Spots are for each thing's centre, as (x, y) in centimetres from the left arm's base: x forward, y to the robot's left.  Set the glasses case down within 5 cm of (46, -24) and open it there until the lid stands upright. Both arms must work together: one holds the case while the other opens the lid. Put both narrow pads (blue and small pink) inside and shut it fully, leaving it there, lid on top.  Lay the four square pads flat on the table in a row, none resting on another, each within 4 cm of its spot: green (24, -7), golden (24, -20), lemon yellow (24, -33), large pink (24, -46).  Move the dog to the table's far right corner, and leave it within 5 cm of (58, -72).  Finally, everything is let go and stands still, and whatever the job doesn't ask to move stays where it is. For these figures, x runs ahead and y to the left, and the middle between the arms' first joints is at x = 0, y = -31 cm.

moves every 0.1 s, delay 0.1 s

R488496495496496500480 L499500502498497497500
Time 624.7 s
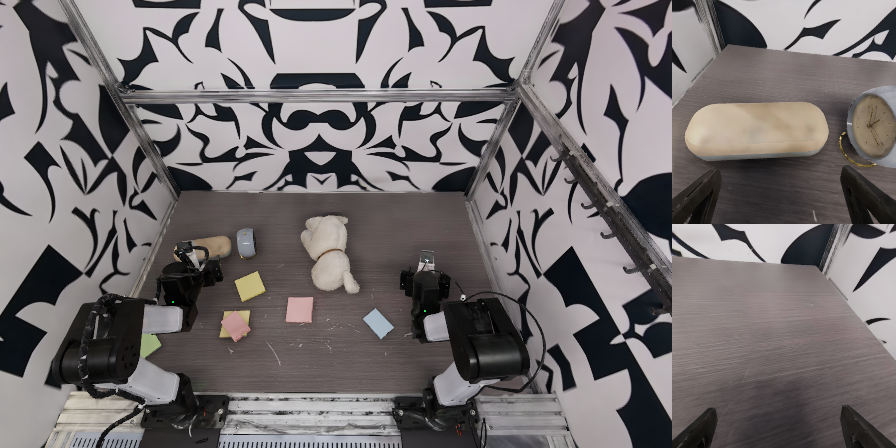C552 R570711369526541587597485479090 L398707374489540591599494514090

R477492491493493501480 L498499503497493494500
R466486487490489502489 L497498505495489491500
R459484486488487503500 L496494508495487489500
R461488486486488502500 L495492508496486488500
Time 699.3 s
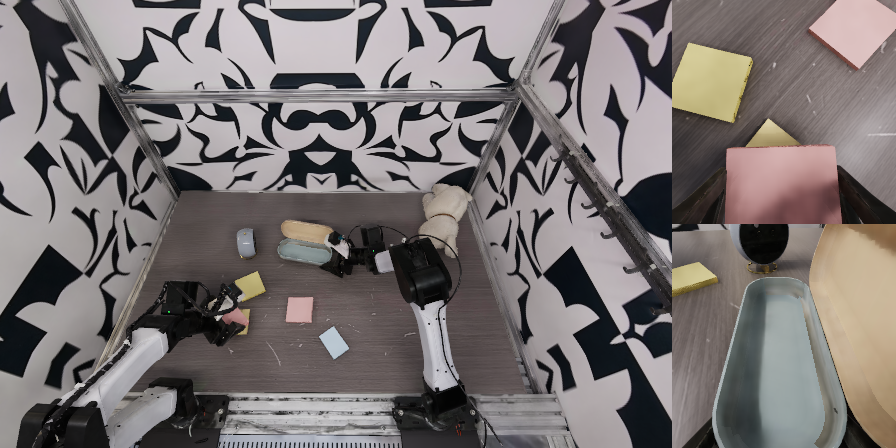C552 R489725388410540519521500598074 L431714331542582539569499427075

L514491525496489501490
L514498531497486501490
L517500537498486501490
L518497545501484501490
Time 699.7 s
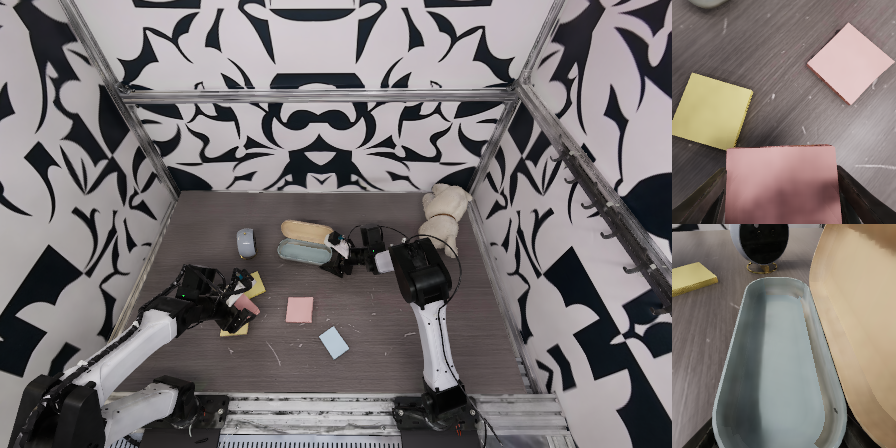C552 R489725388410540519521500598074 L439711338539585536573495432075

L519493550504484500490
L519493550505484500490
L519493550505484500490
L519494550505484500490
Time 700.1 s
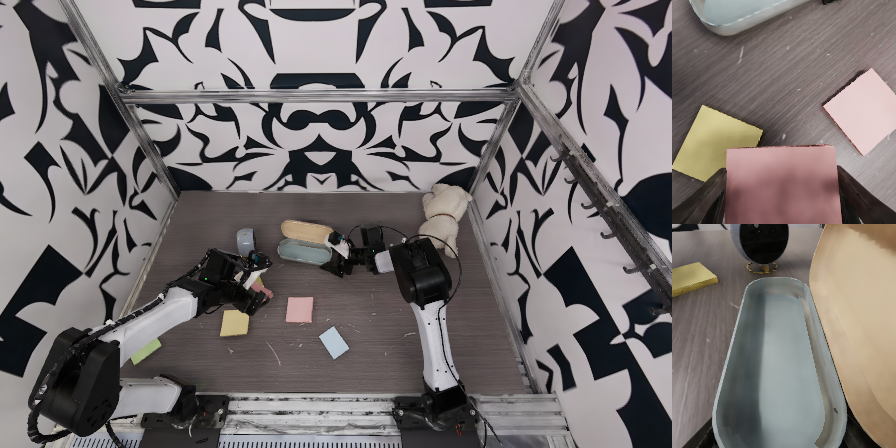C552 R489725388410540519521500598074 L447710350534585540581495441075

L520494549504485500490
L520495548504485500490
L520496547504485501490
L519497545503485501490
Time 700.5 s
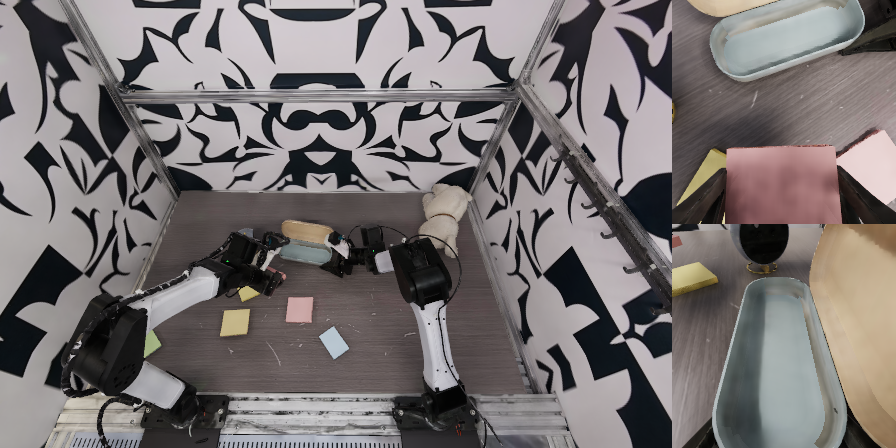C552 R489725388410540519521500598074 L455709364530585544587495450075

L519498545503485501490
L518499544502485501490
L517501541501485502490
L515504537500486502490
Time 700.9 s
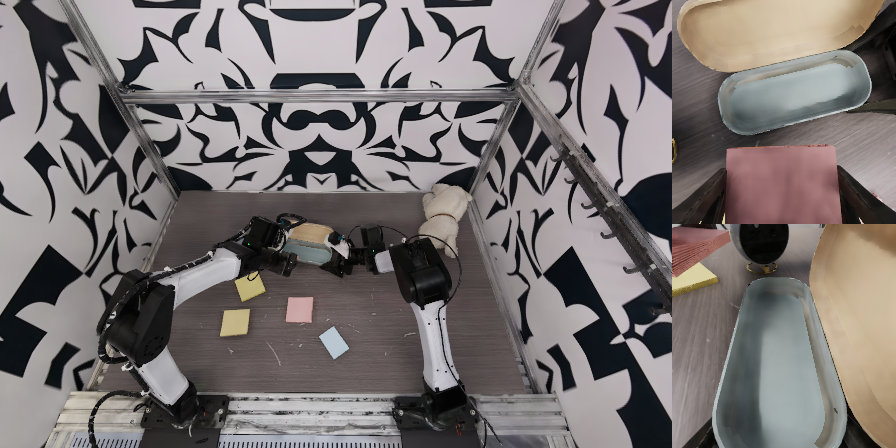C552 R489725388410540519521500598074 L464707378525583549592496461075

L513506533500487503490
L509508527499488503490
L506509523499489503490
L503509517499491503490
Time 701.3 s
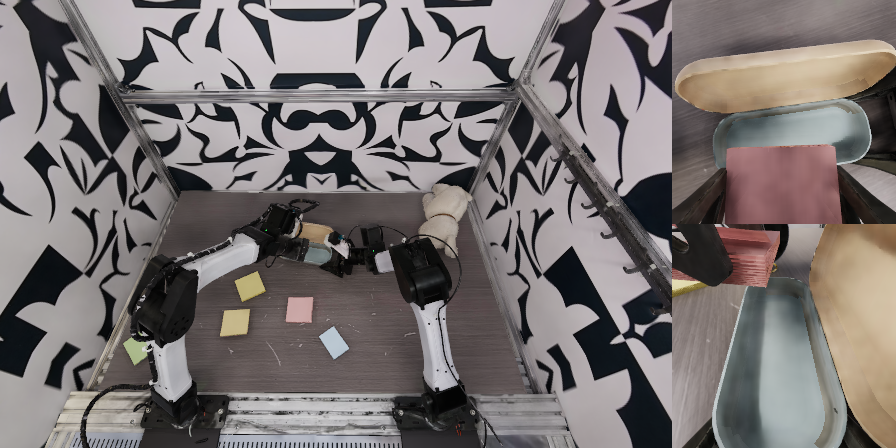C552 R489725388410540519521500598074 L470706387521583552595495470075

L500513511499493503490
L498517507499495503490
L497519506500496504490
L498519507500496503490
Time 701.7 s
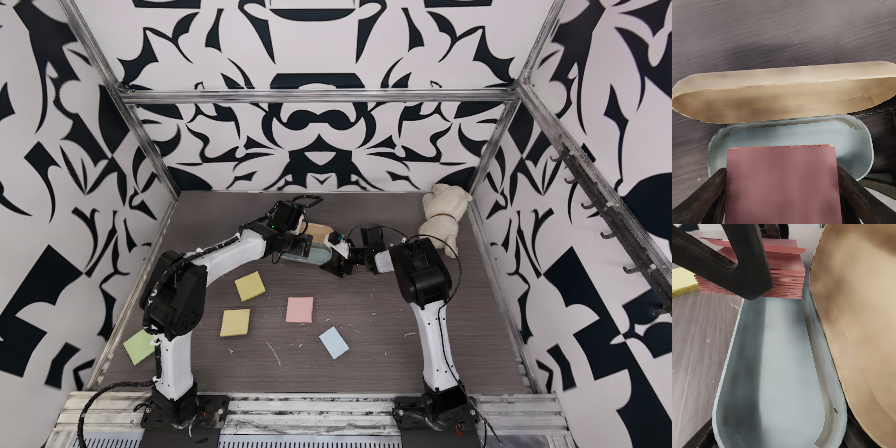C552 R489725388410540519521500598074 L470708389518584551596495473075

L499517508501496503490
L500515509502497502490
L501513510503497502490
L501509510503497502490
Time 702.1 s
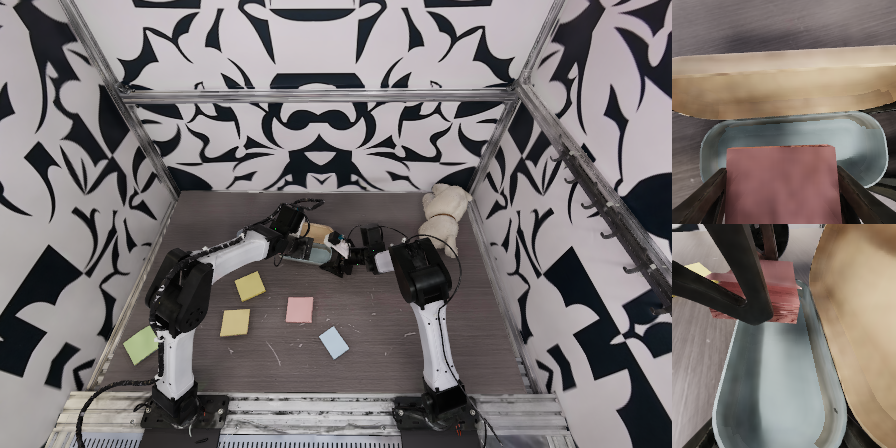C552 R489725388410540519521500598074 L470712389516585550597496475075

L500507509503498502490
L500506508503498502490
L499504508503498501490
L499505508503498501490
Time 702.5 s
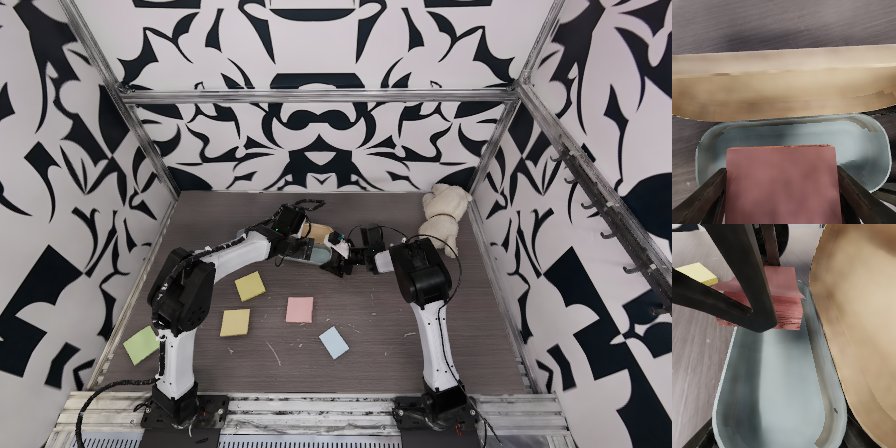C552 R489725388410540519521500598074 L471713390516585550597496475075

L499505508503498502490
L499505507502498502490
L498505507502498502490
L498505507502498502490
L498506506502498502490
L498506506502498502490
L498506506502498502490
L498506506502498502490
L498506506502498502490
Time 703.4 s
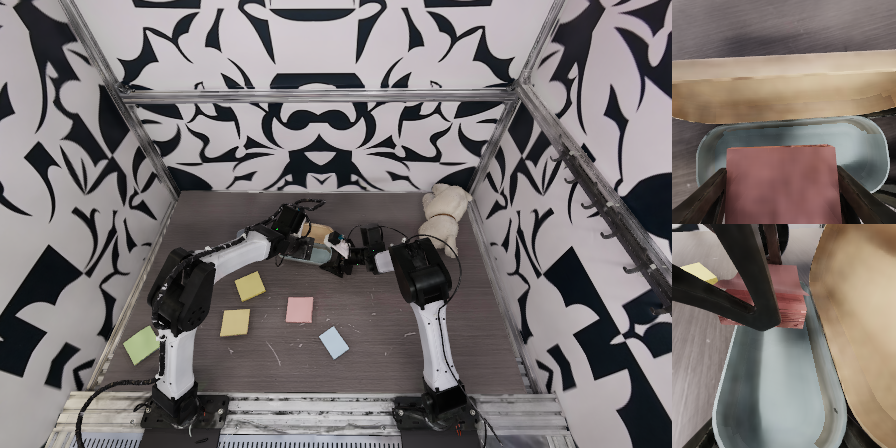C552 R489725388410540519521500598074 L471713390516585551597496475075

L499506506
L499504505
L500500503
L501498503
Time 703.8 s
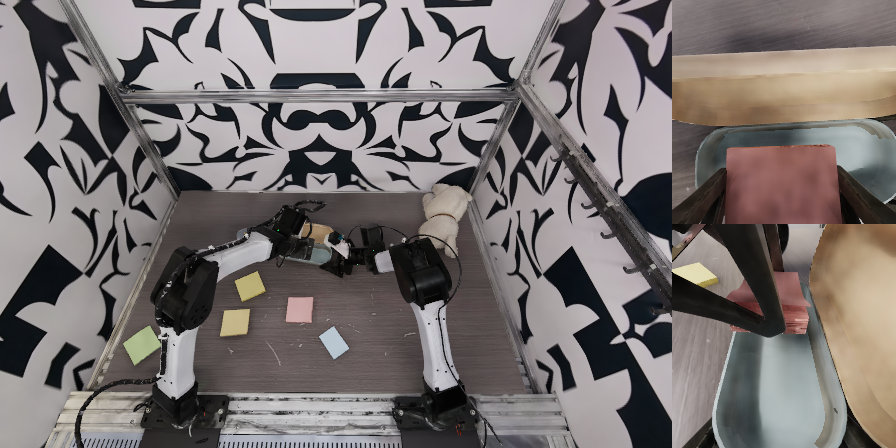C552 R489725388410540519521500598074 L470715391514585551597498477075

L501497502
L501498502
L501498502
L501498502
L501498502
L501498502
L501498502
L501498502
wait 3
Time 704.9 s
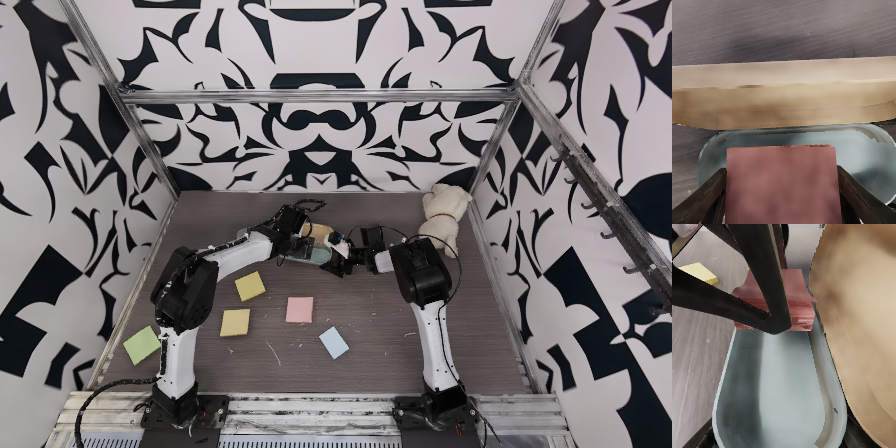C552 R489725388410540519521500598074 L470714392514584552597498477075

hold
L501508501500499500490
L502515502500497500490
L502520502
L501522500
L499520500
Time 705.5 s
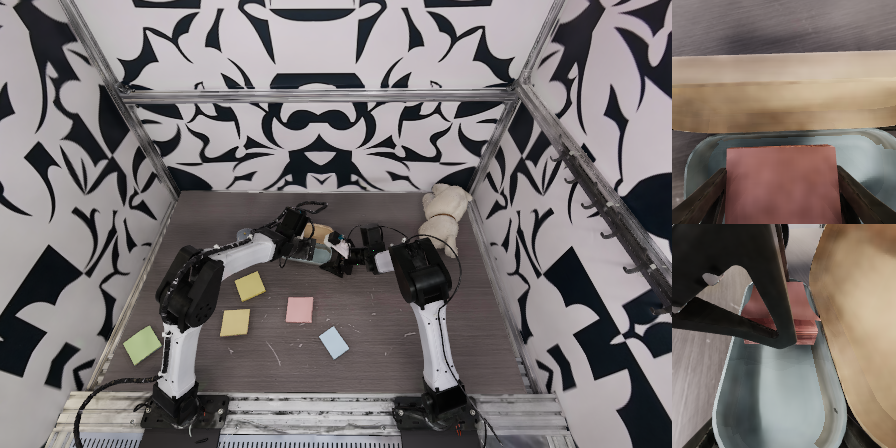C552 R489725388410540519521500598074 L471718392513584553598498479075

L498521498
L497518497
L496515495
L496509495498499501515
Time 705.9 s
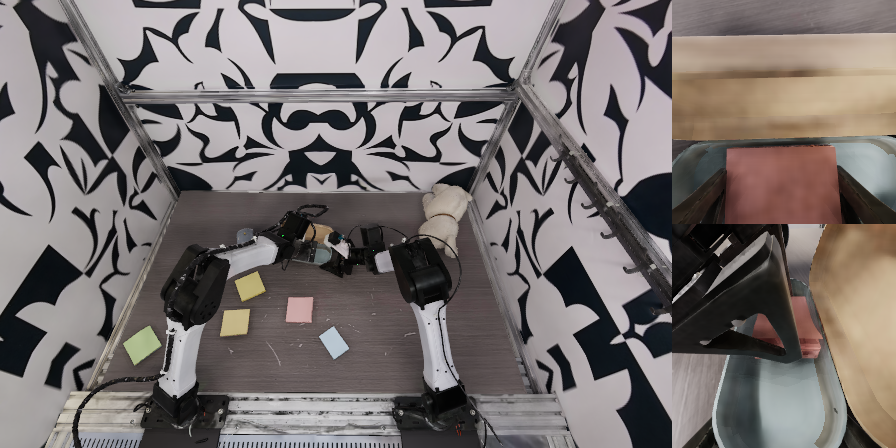C552 R489725388410540519521500598074 L472722393513583554598498479075

L496507495498499501515
L496507495499499501514
L496507495
L496493492
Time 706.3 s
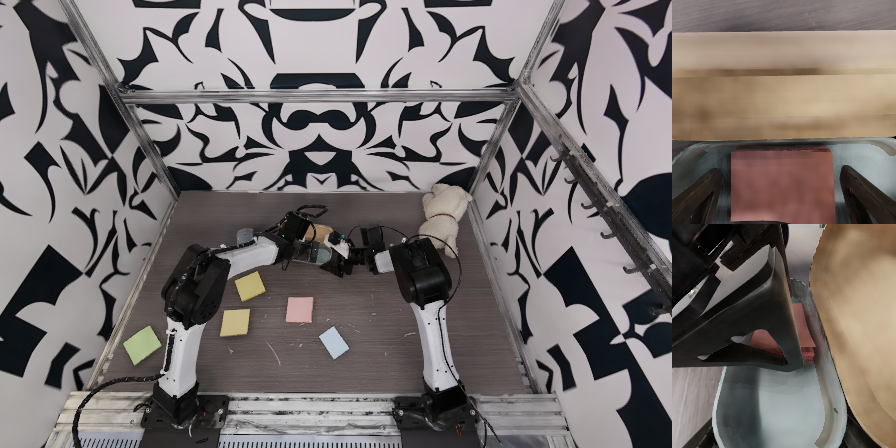C552 R489725388410540519521500598074 L472722394513583555598498480089

L495480489
L498473476497503501500
L502464466498507501500
L505460462500509500500
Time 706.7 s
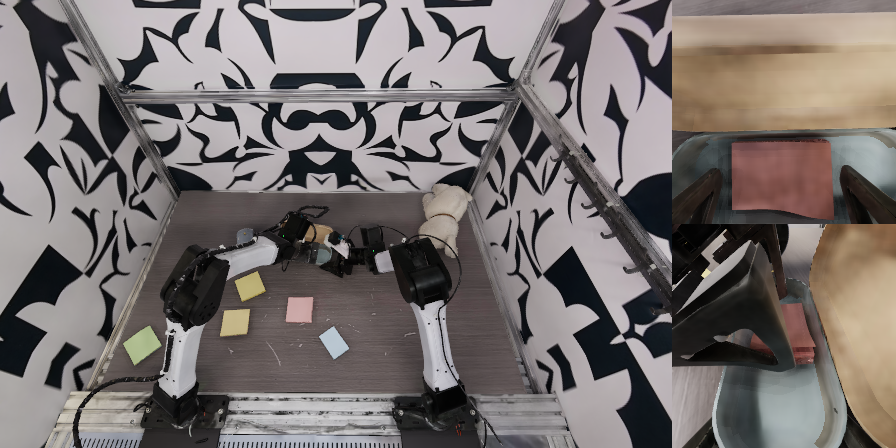C552 R489725388410540519521500598074 L472718390513584553598498479089

L507472454499511500500
L507488450498513501500
L507499446497515502500
L506499460497512501500
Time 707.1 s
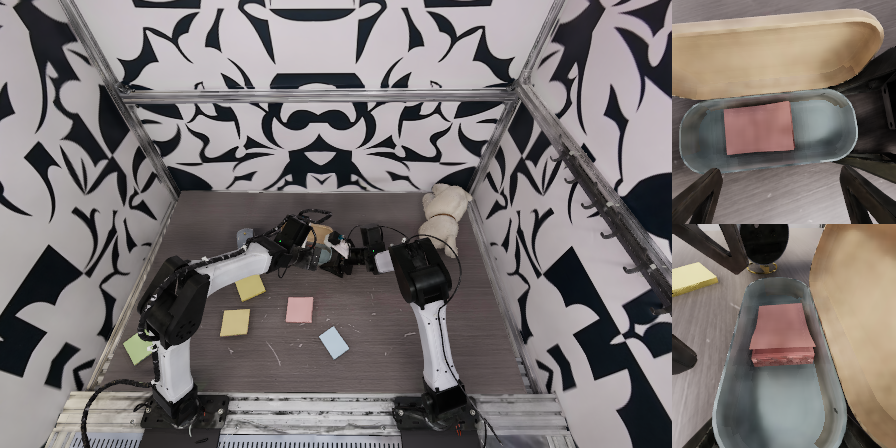C552 R489725388410540519521500598074 L475712379517583552595499470089

L509493464499513499500
L510490463501513498500
L510492454500515498500
L510492463500513498500
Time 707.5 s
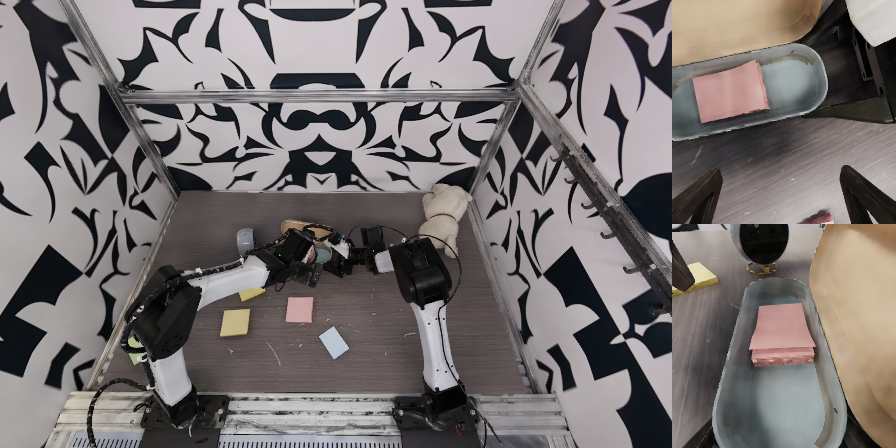C552 R489725388410540519521500598074 L478712365522585548591500458089

L511491465501513498500
L510492463501513498500
L510494453500515499500
L508493463500512499500
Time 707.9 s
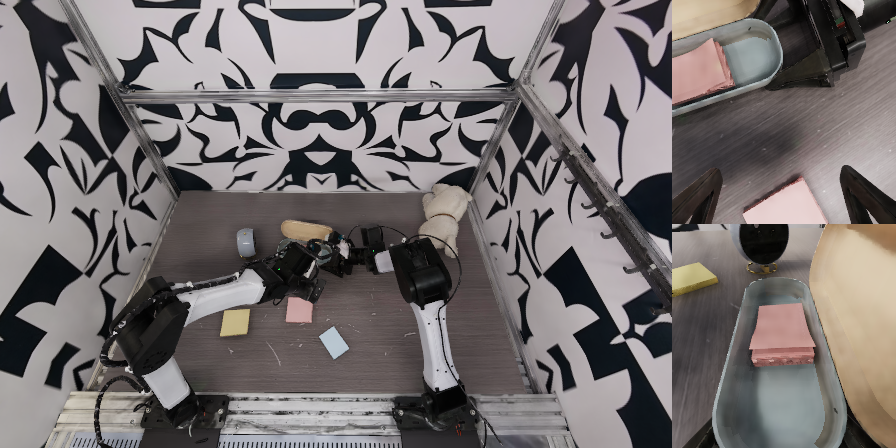C552 R489725388410540519521500598074 L482711354528584545585500448089

L508493464500512498500
L507496462500512499500
L508498453499514499500
L507496463500512499500
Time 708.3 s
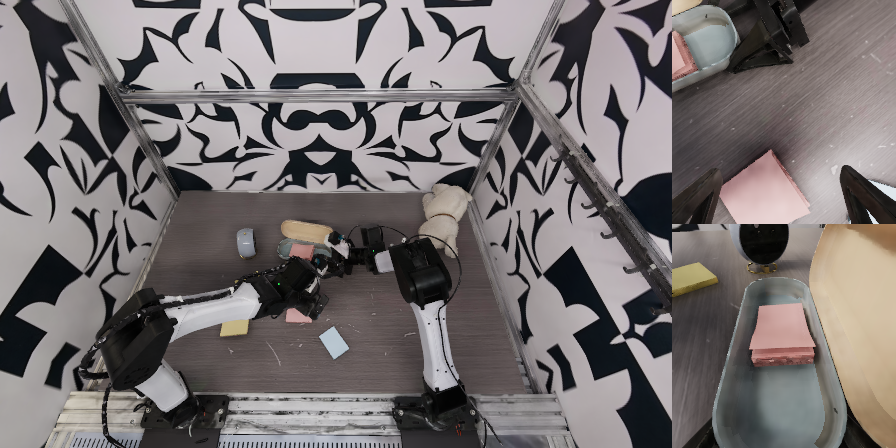C552 R489725388410540519521500598074 L486711342534584542578499438089

L506495464500512499500
L506496462500512499500
L508497453499514499500
L505497463499512499500
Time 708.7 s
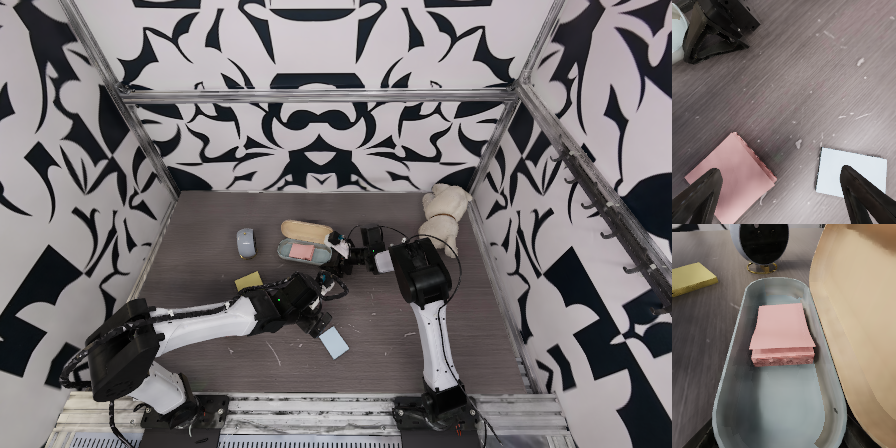C552 R489725388410540519521500598074 L490710331540584537570499429089

L505500467499511500500
L505504470499510500500
L506506468499510501500
L505505471499509500500
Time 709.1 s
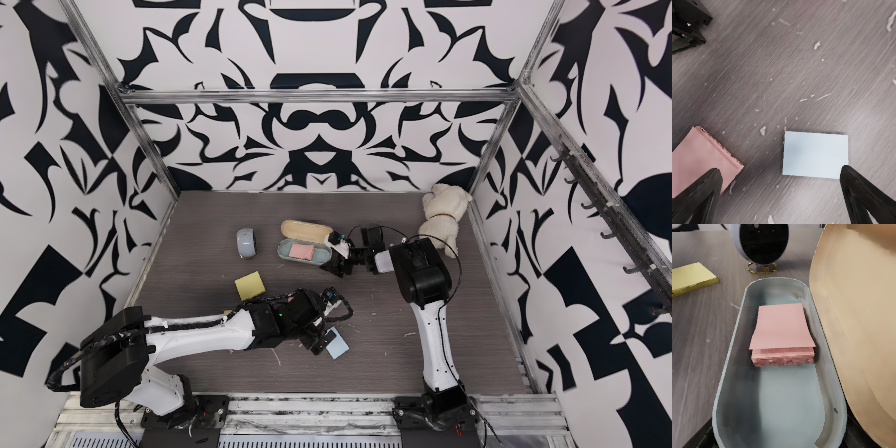C552 R489725388410540519521500598074 L493710321543584533562498422089

L502502481500506499500
L500506490500504499500
L500508496
L501509498
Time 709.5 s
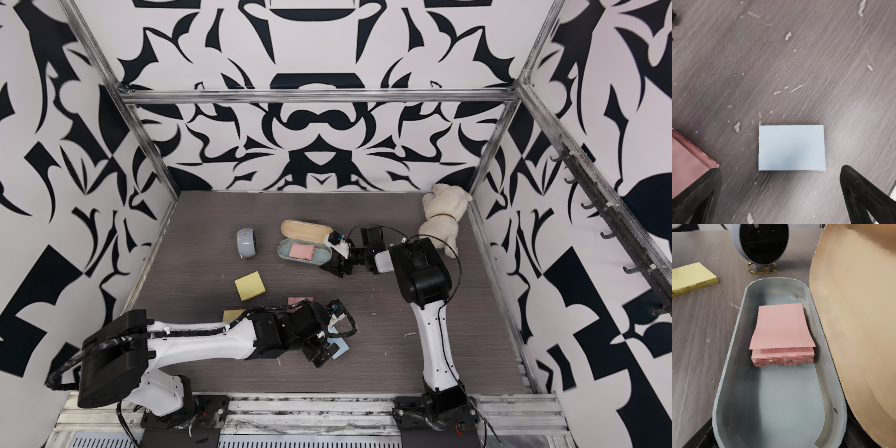C552 R489725388410540519521500598074 L495711317545584531559498419089

L502512498
L501514498
L501513498
L501512498
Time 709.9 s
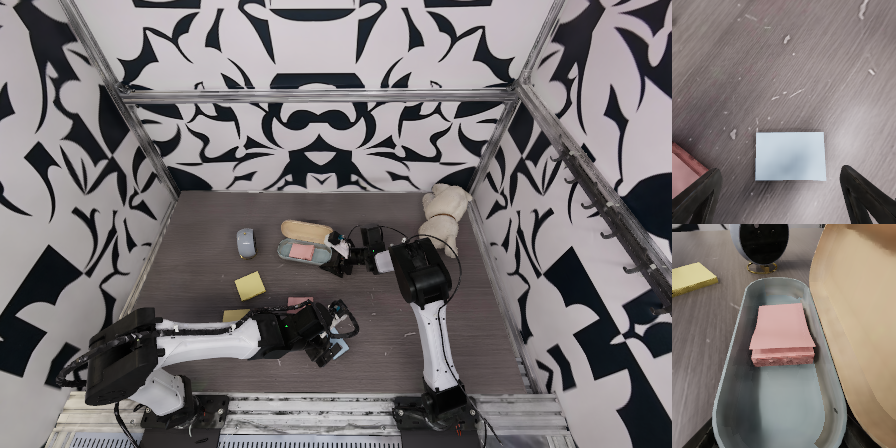C552 R489725388410540519521500598074 L497713318546583531559498419089

L500509497
L499506497
L498505497
L497504497
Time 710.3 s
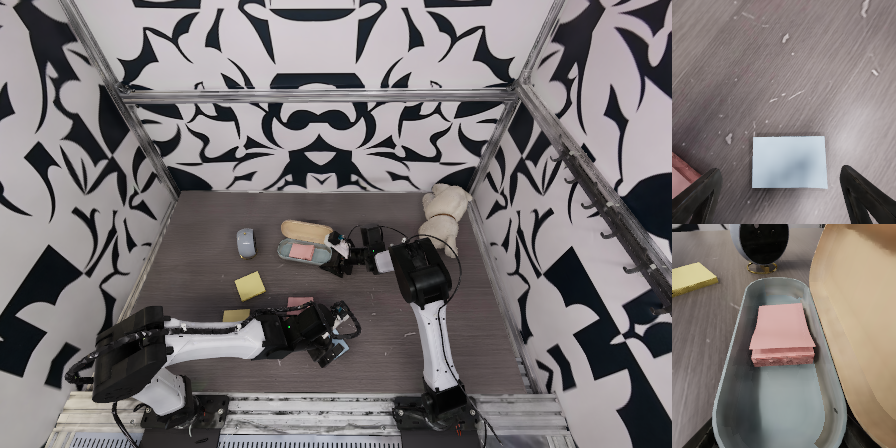C552 R489725388410540519521500598074 L498715318546583531559498419089

L496505496
L496504496
L496504496
L496505496
L496505496
L496505496
L496504496
L495505496
L495505496
L495505496
L501514496
L507523495
L506530495
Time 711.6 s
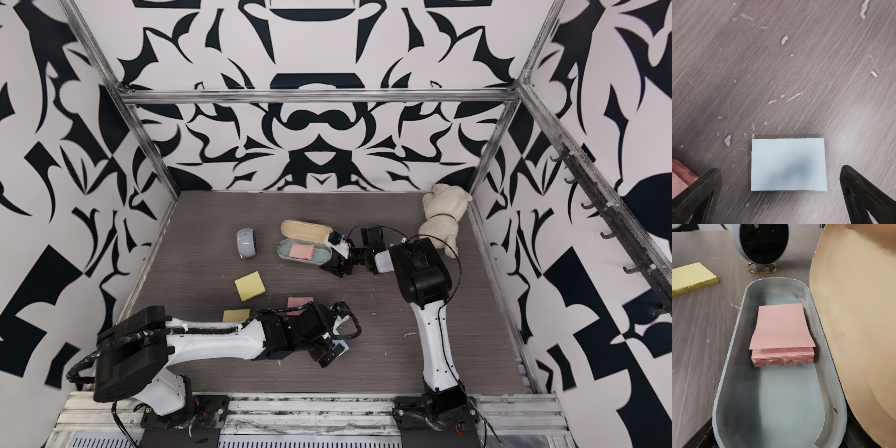C552 R489725388410540519521500598074 L499716318546583531558498419089

L502528496
L499521499
L500514501
L501512501
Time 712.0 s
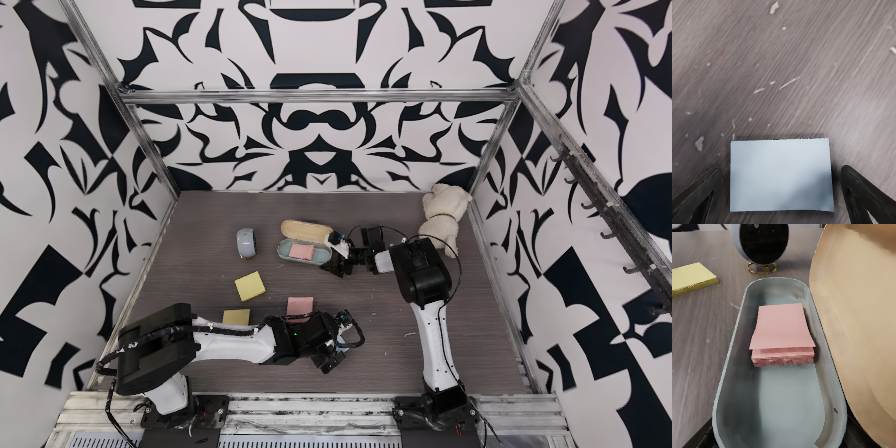C552 R489725388410540519521500598074 L500725317545584530557499418089

L500510500
L498511500
L496510499
L494510498498499503500
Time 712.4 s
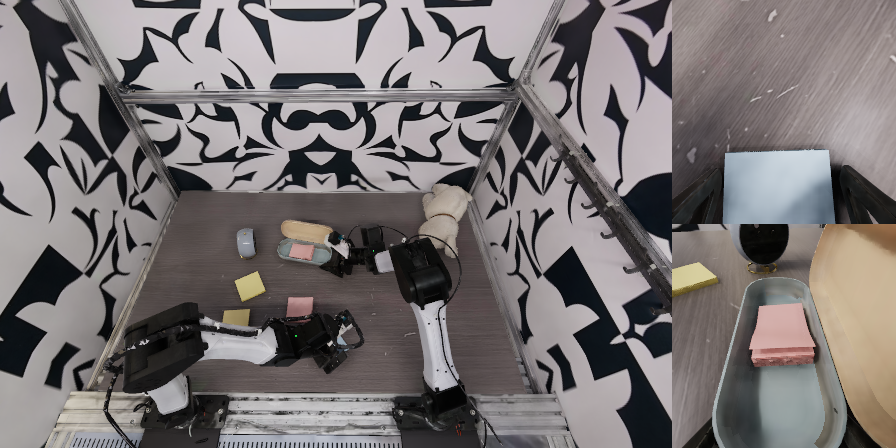C552 R489725388410540519521500598074 L502726318548582531557498418089

L492510497498500503460
L492510497498500504460
L491511496498500504460
L492511496497500504460
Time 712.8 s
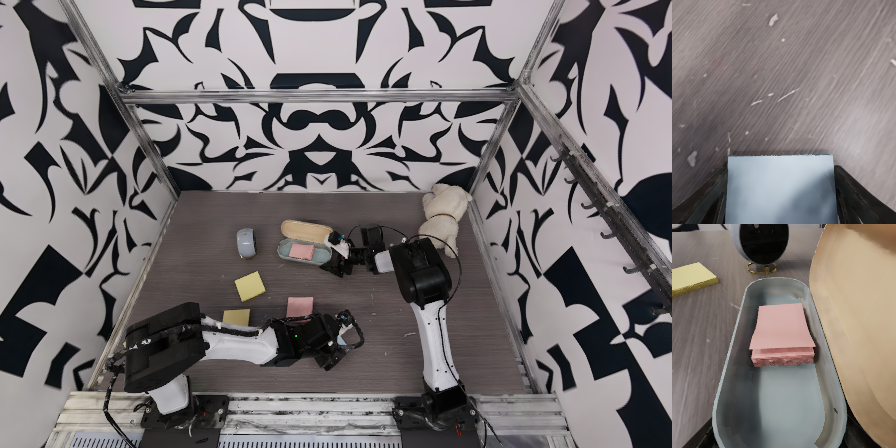C552 R489725388410540519521500598074 L502726318548582532557498418075

L492510496497500504460
L492507496497500504490
L492505496497500504490
L492502496497500504490
L492500496497500504490
L492501496497500504490
L492501496498500503490
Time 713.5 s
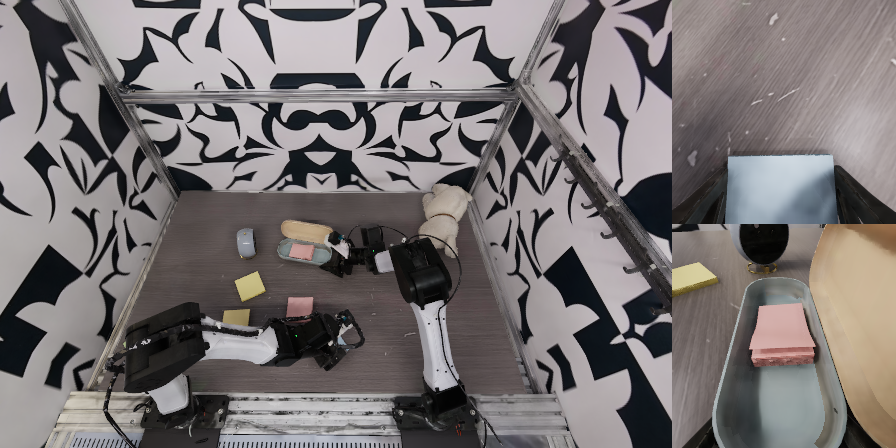C552 R489725388410540519521500598074 L502726318548582532557498418075

L492501496498500503490
L492501496498500503490
L492501496498500503490
L492501496498500503490
L492501496498500503490
L493501496498500503490
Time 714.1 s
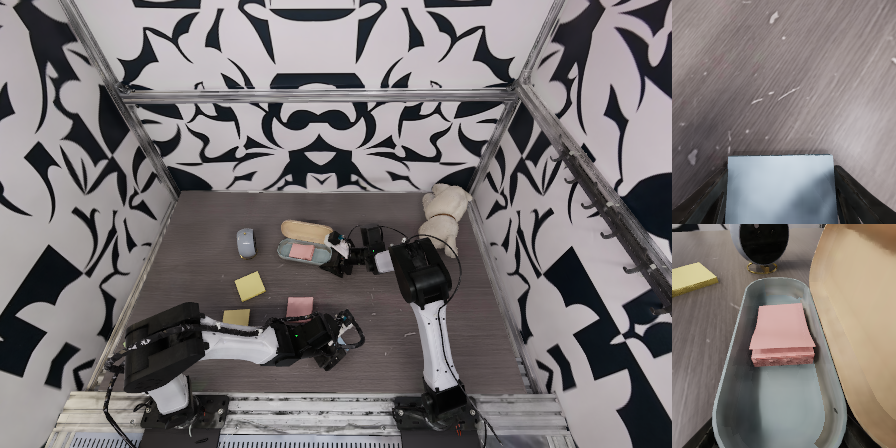C552 R489725388410540519521500598074 L501726318547583531558498418075

L494501497
L496501498
L498501499
L498501499
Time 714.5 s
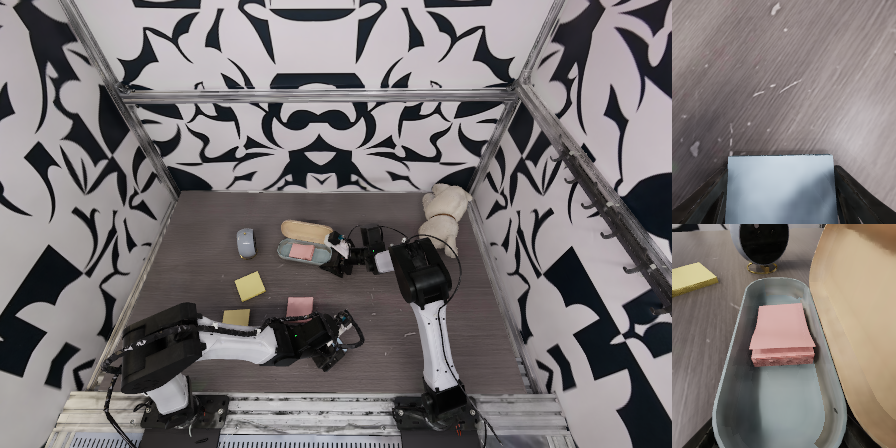C552 R489725388410540519521500598074 L500726317546583531558498418075

L498501499
L498501499
L498501499
L498501499
L498501499
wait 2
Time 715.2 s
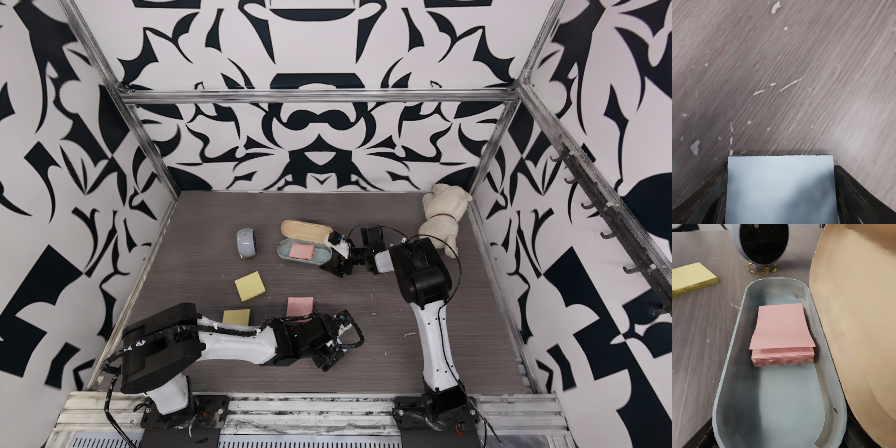C552 R489725388410540519521500598074 L500726317545584530558498418075

hold
L499487500
L499473501
L496465512500497499490
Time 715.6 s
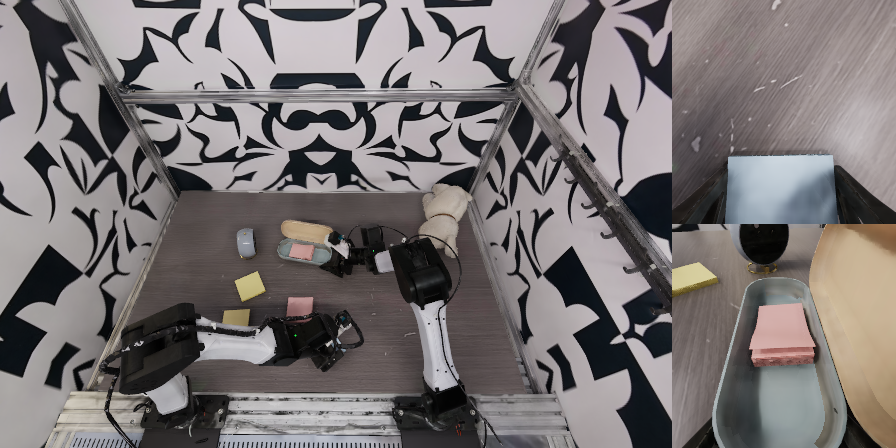C552 R489725388410540519521500598074 L498725316543586529558499418075

L498458526501494497490
L498461533502492496490
L494473539502490498490
L491483541502489498490
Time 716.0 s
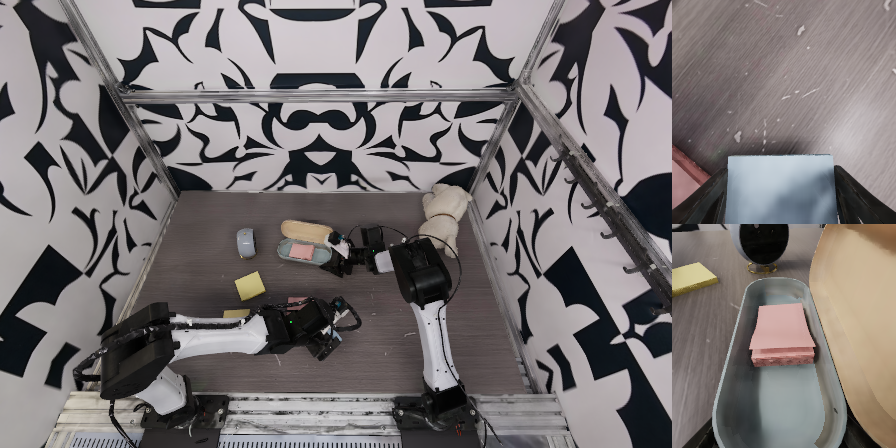C552 R489725388410540519521500598074 L496716322542585531563498422075

L490487545502488498490
L495489535503492497490
L497490536503492497490
L497492539503491498490
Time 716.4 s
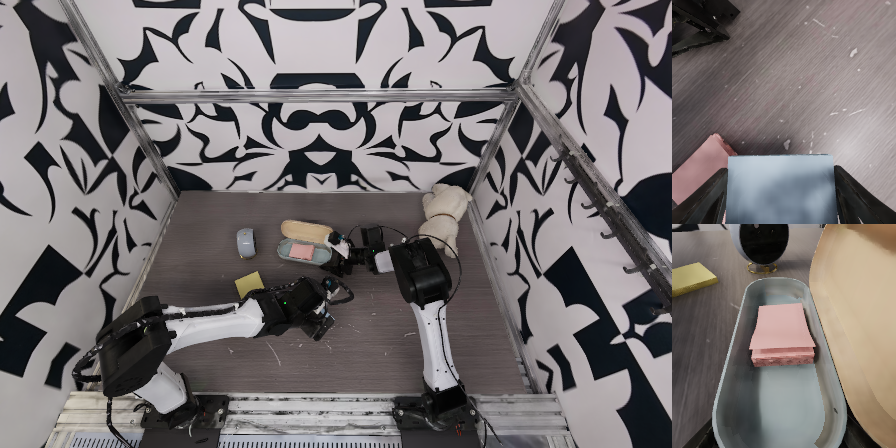C552 R489725388410540519521500598074 L490713334537585536572498431075

L495491547503489498490
L497492539503491498490
L496493539503491498490
L494494541503490498490
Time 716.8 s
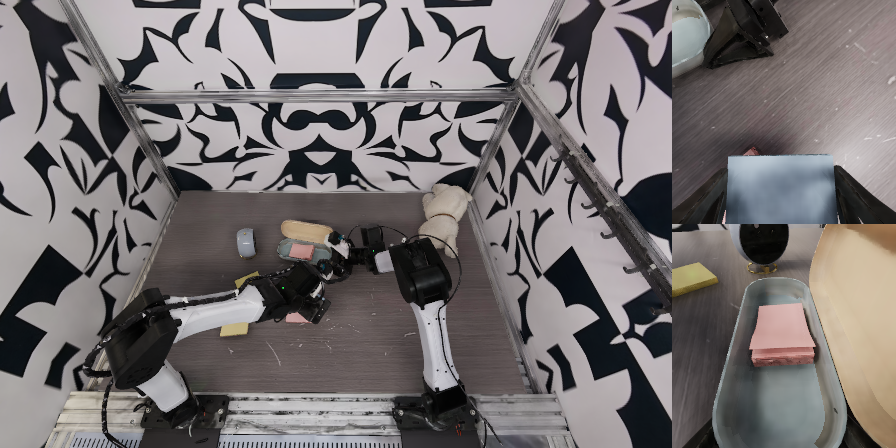C552 R489725388410540519521500598074 L487712343534585540578498438075

L492494549503488498490
L494494540503490498490
L494493539503490498490
L493493541503489499490
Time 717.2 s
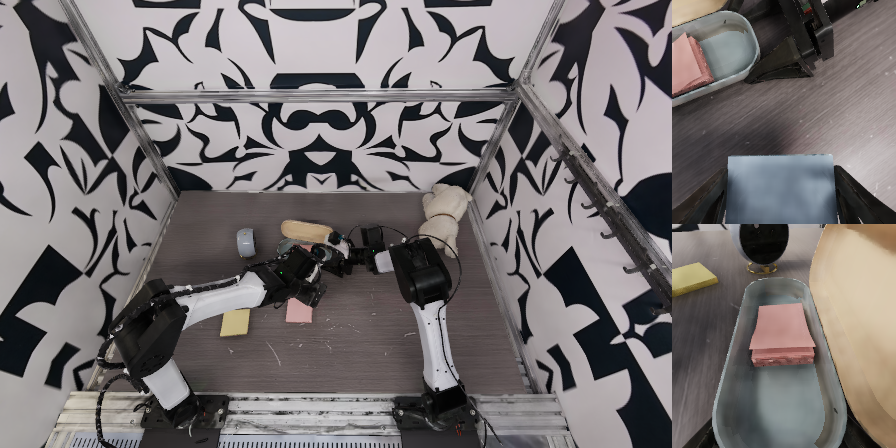C552 R489725388410540519521500598074 L483711355529585543584498447075

L491493549503487499490
L491494542503489499490
L490495541503489499490
L489496542503488499490
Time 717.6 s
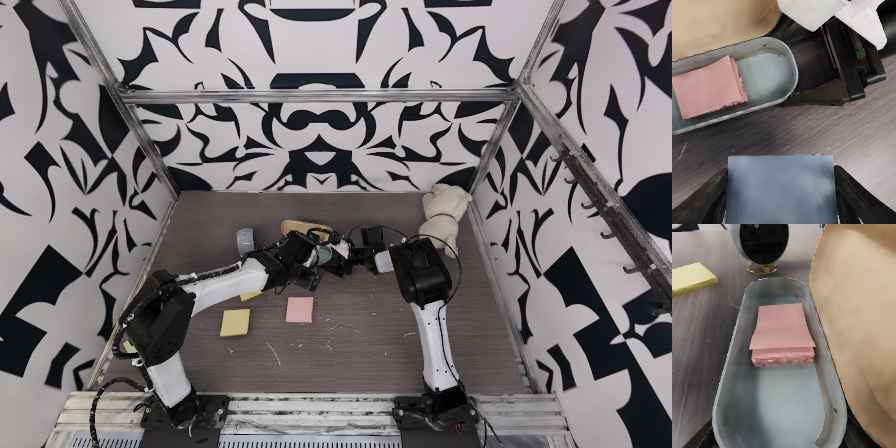C552 R489725388410540519521500598074 L480710365525585545589498454075

L488495550503486499490
L489496541503488499490
L489496540503488499490
L490498537503489500490
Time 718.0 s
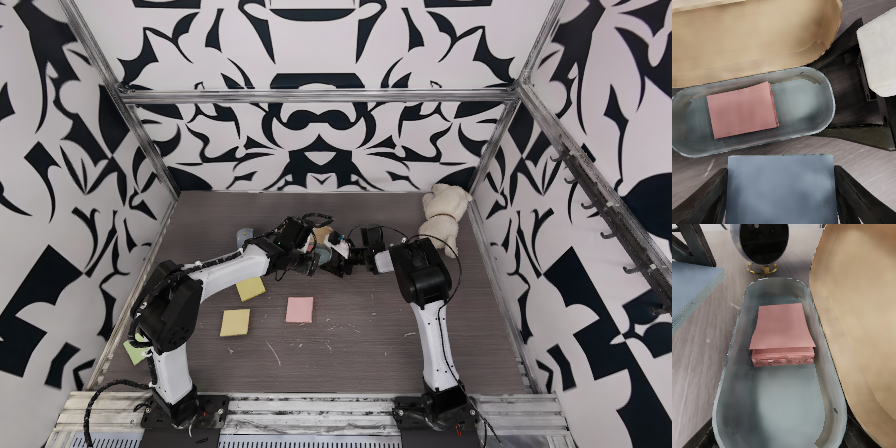C552 R489725388410540519521500598074 L476709375521585548593497464075

L490498540503489500490
L488499538503489500490
L490499530503491500490
L494503523503493500490
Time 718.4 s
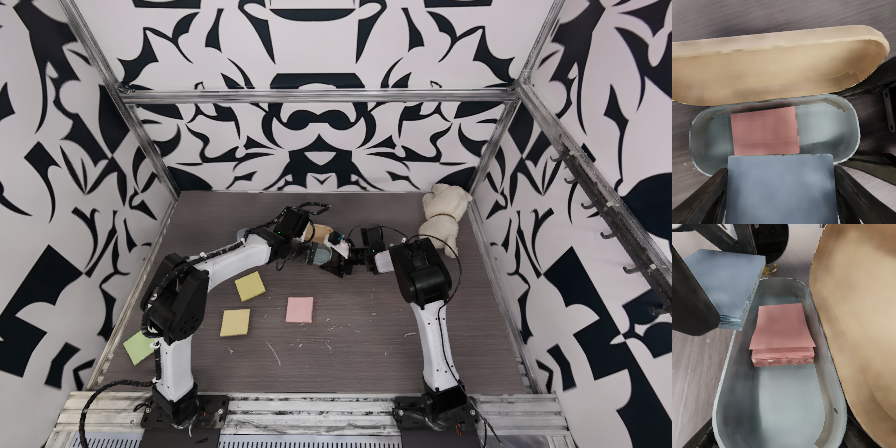C552 R489725388410540519521500598074 L473709385516585549596498473075

L497507519503494500490
L498509518503495500490
L498509519504495499490
L498506520505495499490
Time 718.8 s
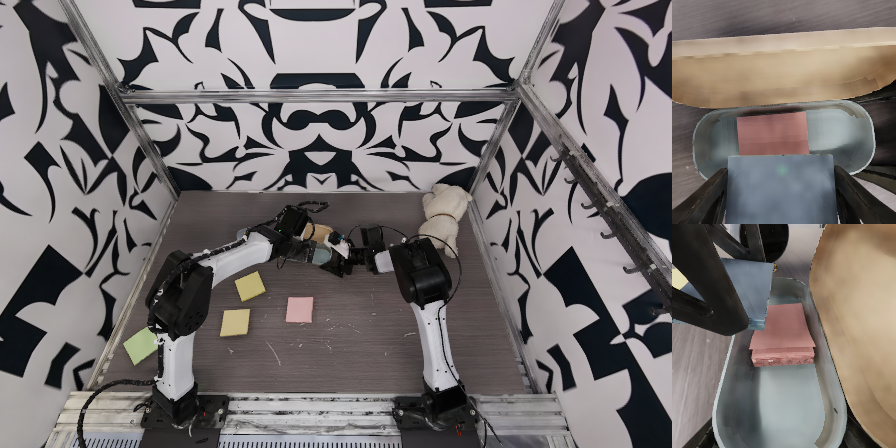C552 R489725388410540519521500598074 L472712386514587548597498475075

L499505521506495498490
L500506521506496498490
L500505520505496499490
L500504518505496499490
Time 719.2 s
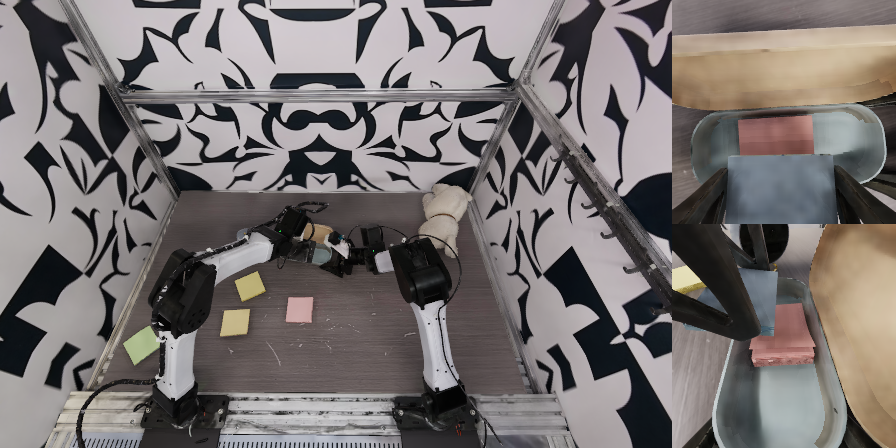C552 R489725388410540519521500598074 L471714387513586548597498477075

L500501516505497499490
L501498517506497498490
L501497517506497498490
L501498516506497499490
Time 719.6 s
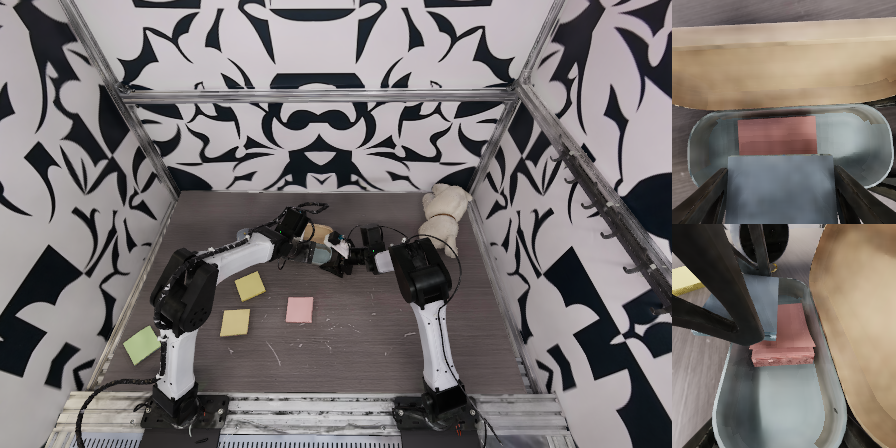C552 R489725388410540519521500598074 L471715387513587548597498477075

L500498516505497499490
L500498516505497499490
L501498516505497499490
L501498515505497499490
L501498515505497499490
L500498515505497499490
L501498516505497499490
L501498516505497499490
L501498515505497499490
L501501522505497499490
L501503527505497499490
L501503527505497499490
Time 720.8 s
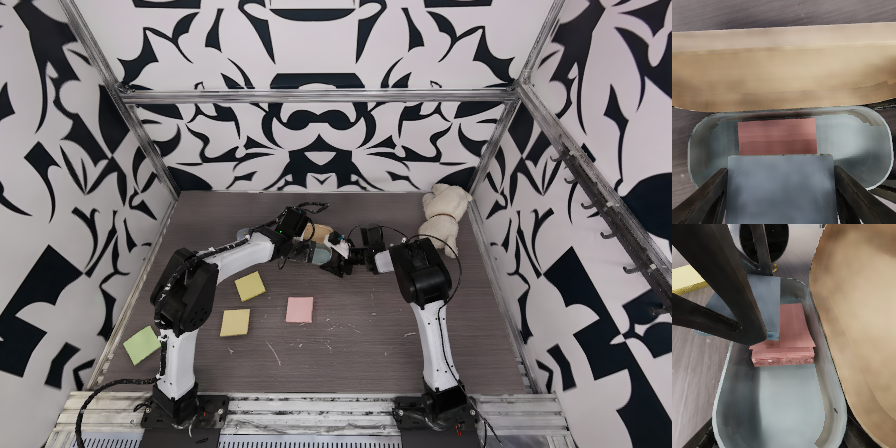C552 R489725388410540519521500598074 L472715389513586549597498477075

L500507522505497499490
L501507518505498499490
L502508518505498499490
L502507517505498499490
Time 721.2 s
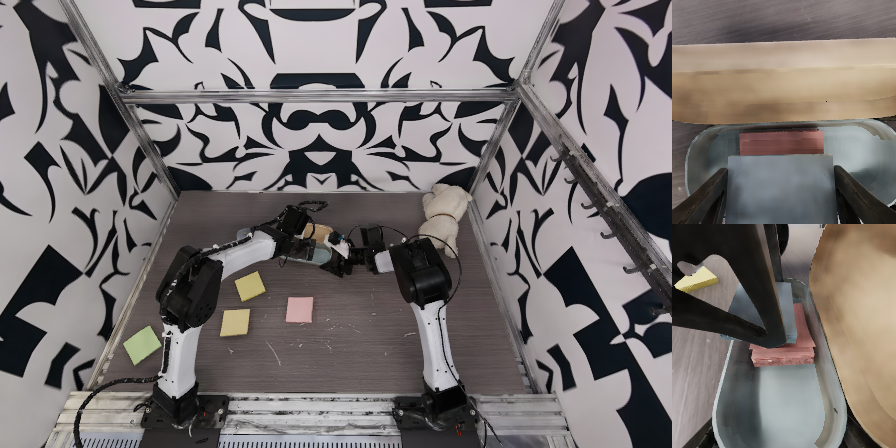C552 R489725388410540519521500598074 L471717391512586549598498478075

L501508516505498499490
L501507516505498499490
L501509515505498499490
L500512514505498499490
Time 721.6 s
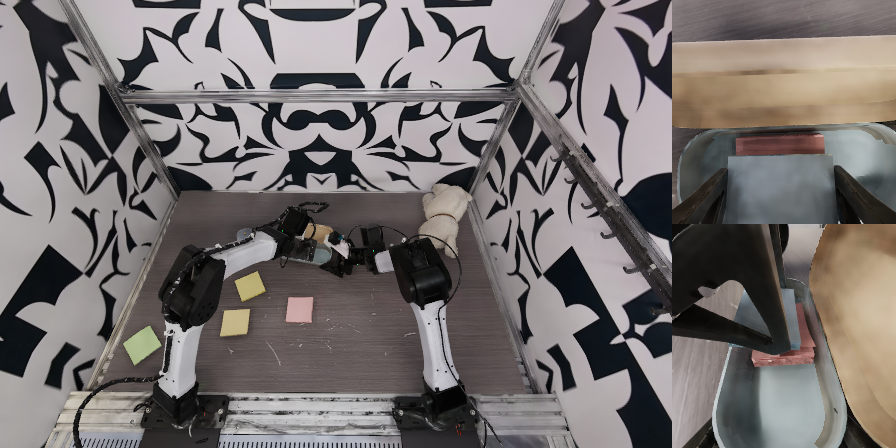C552 R489725388410540519521500598074 L472719391513586549598498478075

L500510513504498499490
L499508512504498499490
L499506512504498499490
L499506512504498499490
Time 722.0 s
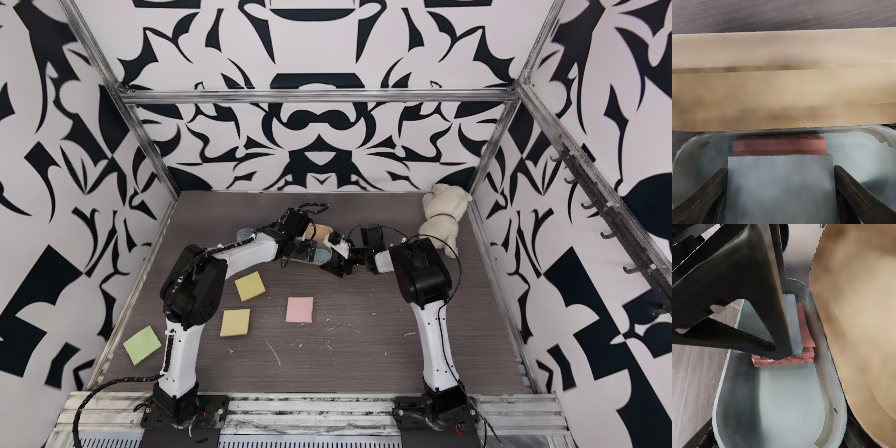C552 R489725388410540519521500598074 L472720392513586550598498478075

L499506512504498499490
L499506511504498500490
L499506511504498500490
L499506511503498500490
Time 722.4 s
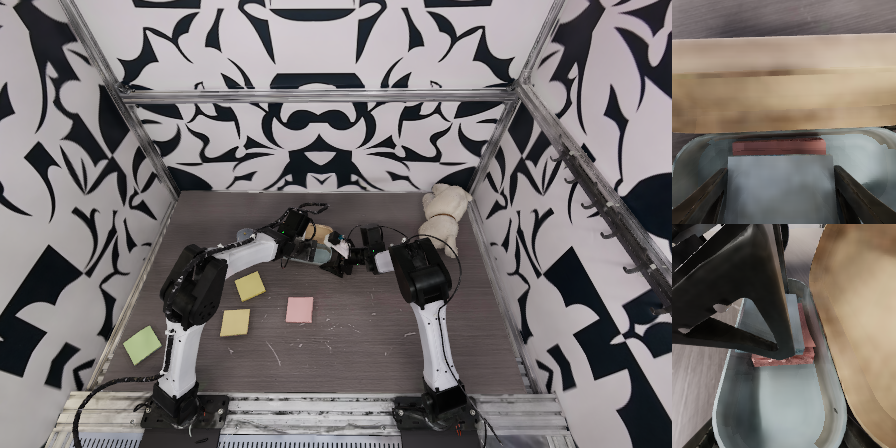C552 R489725388410540519521500598074 L472720392513586550598498478075

L499506511503498500490
L499506511503498500490
L499505511503498500490
L499505511503498500490
L499503510504498500490
L499500511504498499490
L499499511504498499490
